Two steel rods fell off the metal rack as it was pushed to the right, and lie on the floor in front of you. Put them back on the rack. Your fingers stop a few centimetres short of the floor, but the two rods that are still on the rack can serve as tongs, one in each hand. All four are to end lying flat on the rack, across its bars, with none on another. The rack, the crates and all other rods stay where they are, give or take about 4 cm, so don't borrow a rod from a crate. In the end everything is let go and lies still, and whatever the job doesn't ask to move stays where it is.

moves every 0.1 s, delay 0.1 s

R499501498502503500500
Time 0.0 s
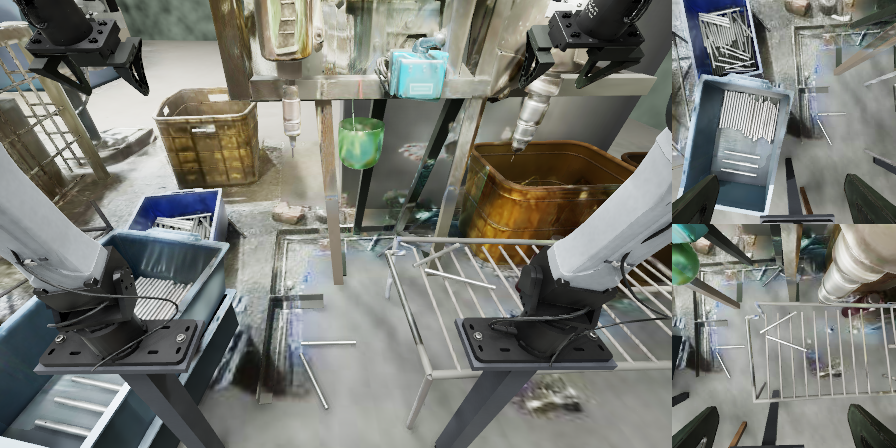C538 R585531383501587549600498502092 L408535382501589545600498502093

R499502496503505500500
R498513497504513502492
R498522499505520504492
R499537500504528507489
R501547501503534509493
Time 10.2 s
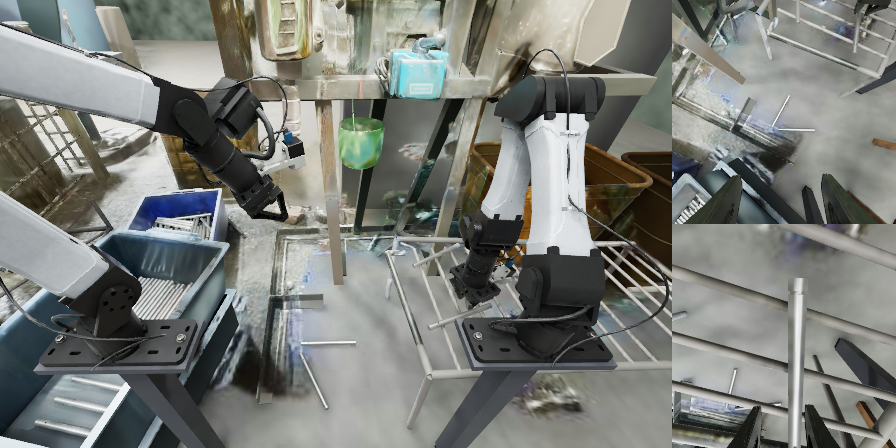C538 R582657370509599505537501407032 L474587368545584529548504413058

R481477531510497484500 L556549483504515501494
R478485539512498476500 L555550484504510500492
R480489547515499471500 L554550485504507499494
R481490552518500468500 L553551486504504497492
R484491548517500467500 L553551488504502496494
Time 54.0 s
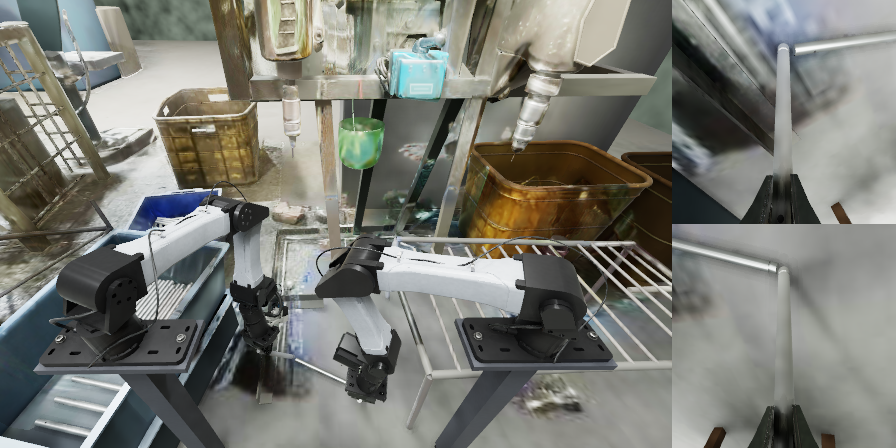C538 R515715335482598501597518482014 L448718368515598485585480452014

R502500499
hold
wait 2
R495500502500500501490 L504501498500501499490
R490499504 L508502496499501498490
R477496509502499505490 L515500492498502495490
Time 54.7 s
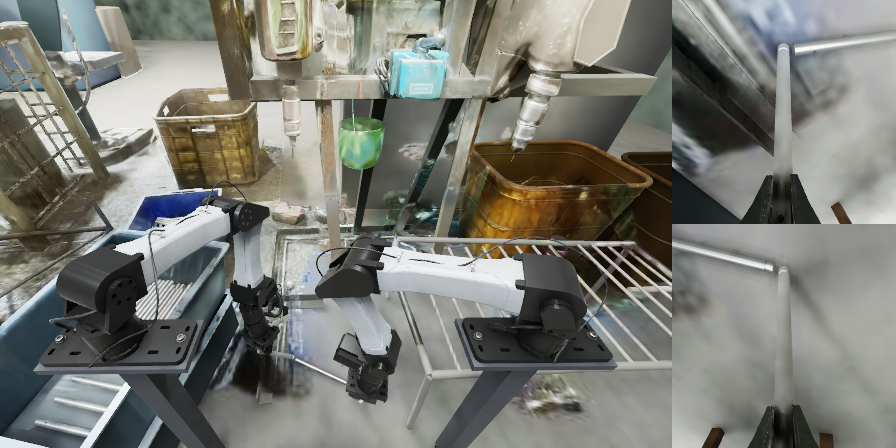C538 R515716335483599501597517482014 L449718368515598485585479451014

R466492514504498508490 L520499490497502491490
R449483521506496513490 L528493490495504485490
R430474529509495518490 L539488488494507479490
R425467532510494519490 L541482495496507478490
R420460534511494520490 L542476501497507477490
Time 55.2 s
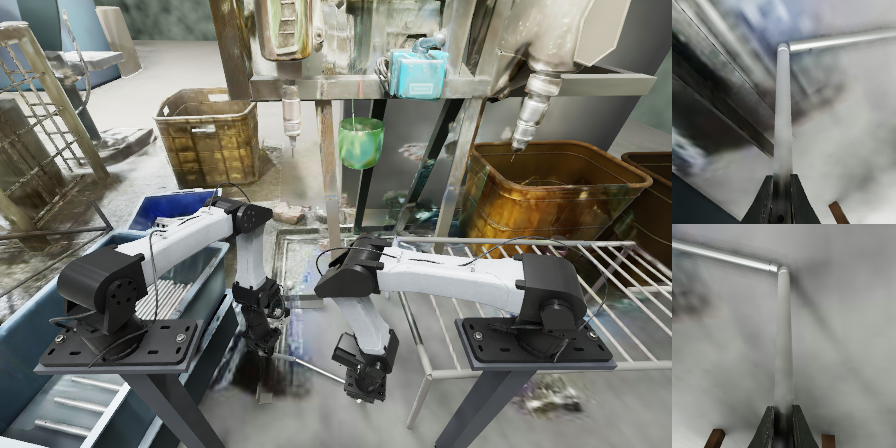C538 R514716335483599501597517482014 L450718366515598484585479452014

R421452535512493520490 L540469501497507477490
R422445536512492520490 L538461504497506476490
R424437538512491519490 L538451508499506475490
R426432539513491519490 L539443512500505473490
R428425538512490519490 L540435513500504472490
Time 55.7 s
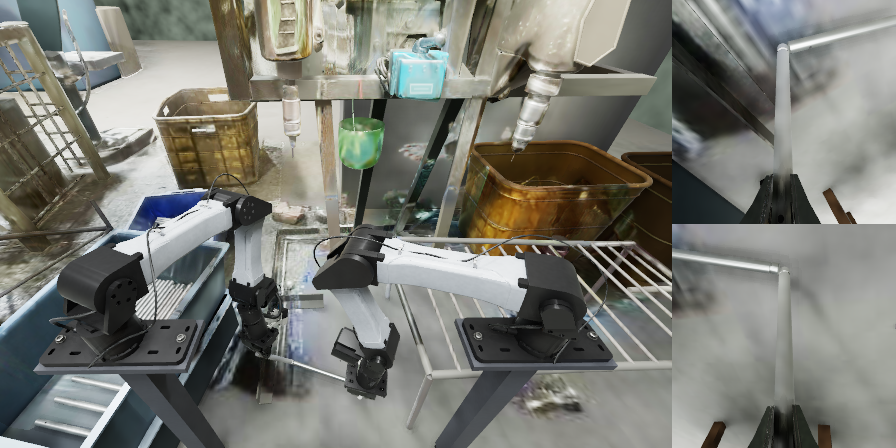C538 R515709336485599500598515484014 L449711363515597481585477453014

R430422539512490519490 L541430513500503471490
R432419537511490519490 L542428510500502472490
R434418535511489520490 L541427508499500473490
R436418534511488521490 L543427504498500474490
R438419532510488522490 L544428502498500474490
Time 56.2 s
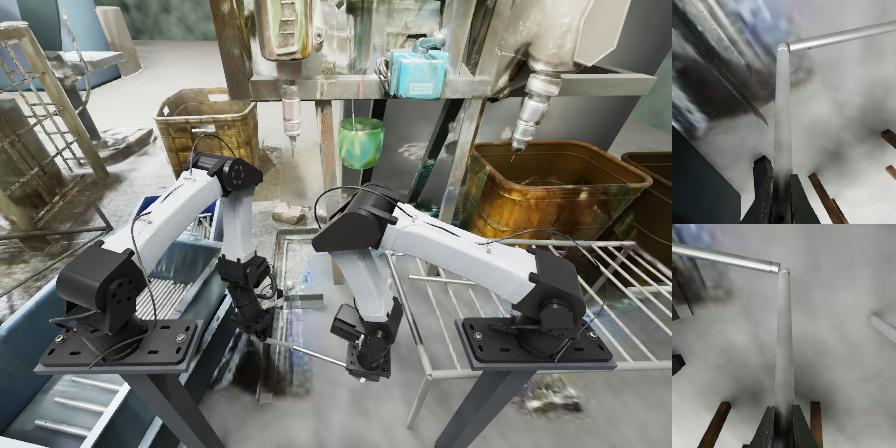C538 R515689338487599501598513488014 L449691364520596483586474456014

R442419530509487522490 L548428500498502474490
R445420528509487523490 L551428497497503474490
R449421527509486523490 L552427494497504475490
R453422527508486523490 L554427492497504475490
R456423527509485523490 L556428491496504474490
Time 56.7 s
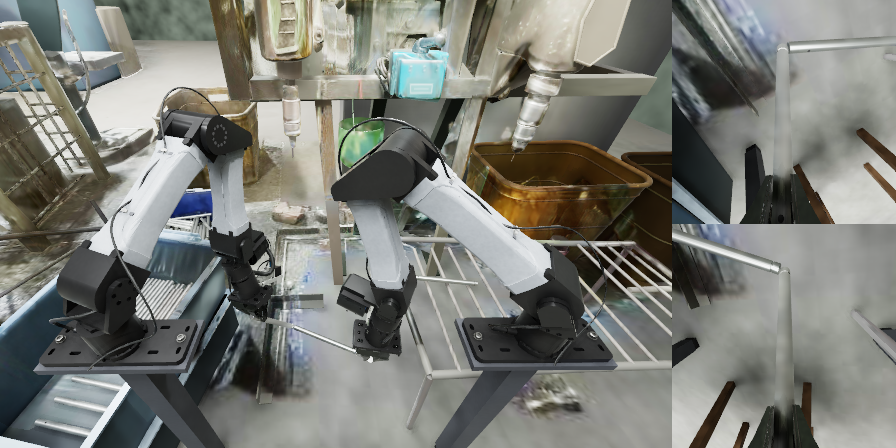C538 R519668339486599499599514493014 L452669366523596487588474461014

R459423528509485523490 L557429490495504474490
R463425528510484523490 L559430488495504475490
R466426529510484524490 L561430486495504475490
R471429529511483525490 L567428490496504474490
R474430529511482525490 L573427494496504473490
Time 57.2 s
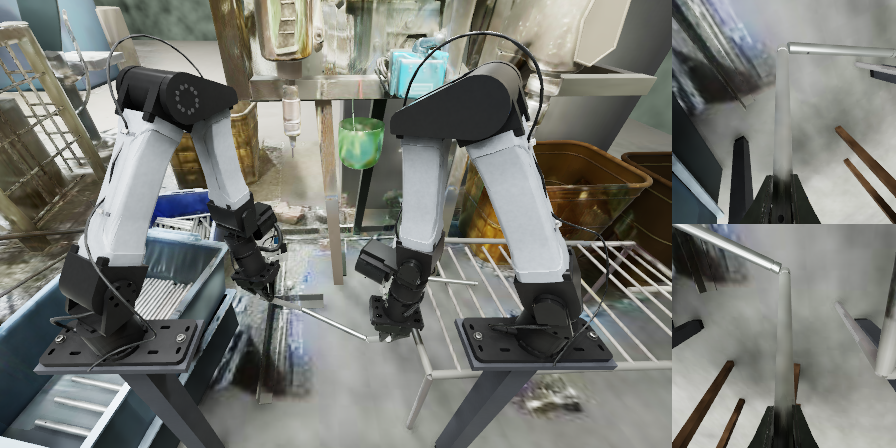C538 R526648339485599495599515498014 L460649366525596488589473465014

R478433528511480525490 L576427491495504473490
R482435528511479526490 L579427490495505473490
R485439528512478527490 L583428491496505474490
R488441528513477529490 L586428492497505474490
R489442534515476530490 L588430493498504475490
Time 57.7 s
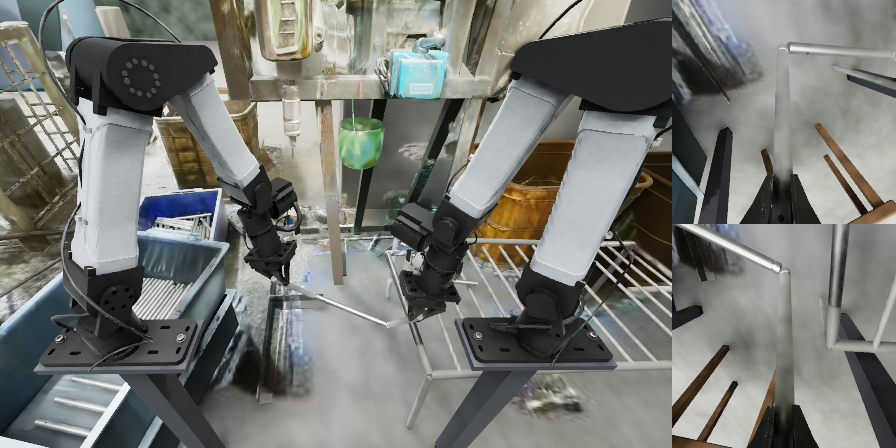C538 R540631341484598492598517504014 L472632364525596488591472470014

R488442539518474532490 L589432493498504475490
R491446541520474532490 L588444492497504479490
R495449543521474532490 L586454489496504481490
R503459542520475529490 L589457490498504482490
R511467543520476525490 L589461490498504482490
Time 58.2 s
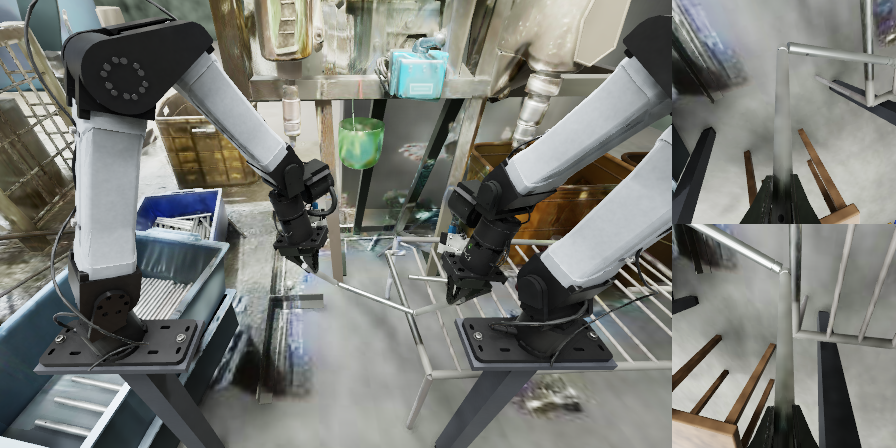C538 R558621343481598489597520510014 L489621364525597492593474476014

R519474542520478521490 L589464487497504482490
R526480539519479517490 L591465484496504481490
R526485535517481517490 L592466483495505481490
R525489532516482518490 L591468483495504482490
R523492531515484519490 L590470484496504482490
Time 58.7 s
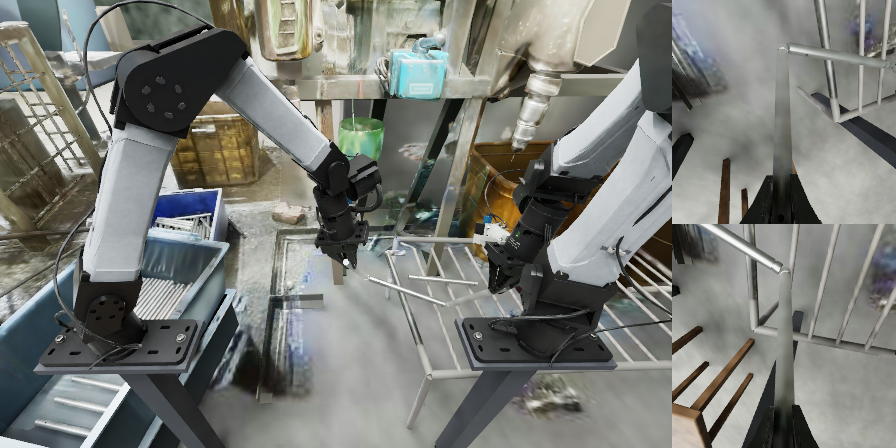C538 R581619348483598489596519519014 L510618363526597496595474481014

R521495529515485519490 L590471485497504482490
R520498528514487519490 L589472486498504483490
R519500527514488520490 L589473486498504483490
R517504527514489519490 L586474486499504482490
R515507527515490518490 L582475486499505482490
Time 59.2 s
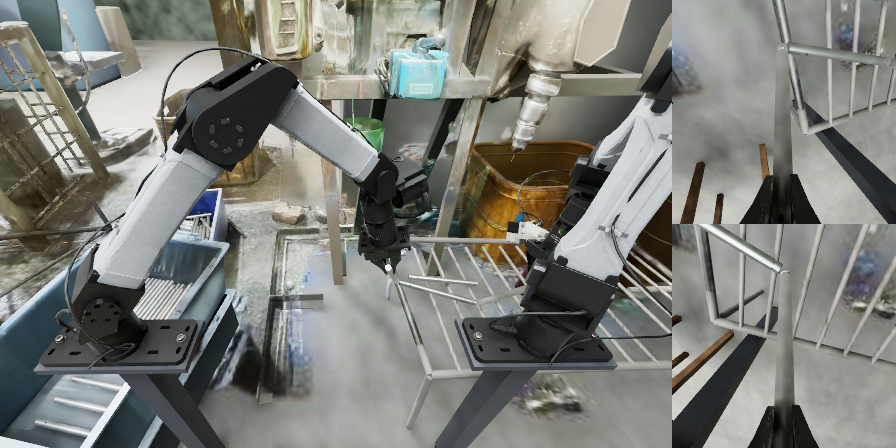C538 R603621353484598486595520526014 L531621362527596496596473488014

R504510525515492518490 L575476486500506482490
R497513523514494518490 L570477488501507482490
R485515521514495518490 L562478489501508481490
R477517518513496518490 L557478490501509481490
R470515515512497519490 L550478490501510482490
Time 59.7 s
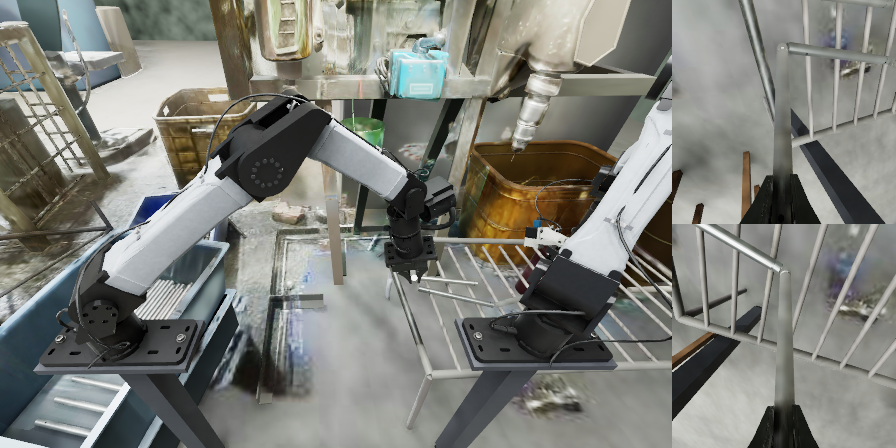C538 R616628356484598486594519530014 L544628362528596498596472492014

R467513513512497519490 L547477490501511482490
R466508513512498519490 L546472489502511481490
R466506513512498519490 L546467489502511481490
R475504512510499515490 L532473490501509486490
R484503512509500510490 L517482489499507492490
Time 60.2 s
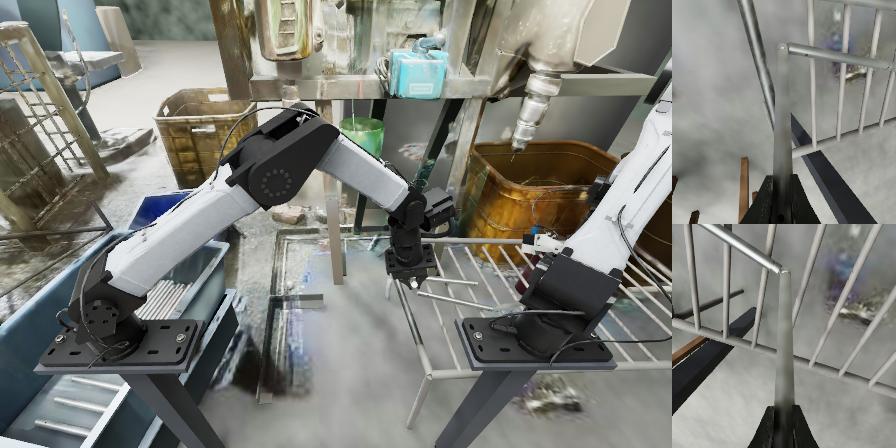C538 R617632356484598487593519531014 L545634363528596499596472493014

R496501513508502506490 L508480495500504494490
R508499513507503502490 L499477501501502496490
R517489517508503499490 L491474504502501498490
R525479520510502496490 L486468510504500499490
R523469517509502497490 L497449513505500495490
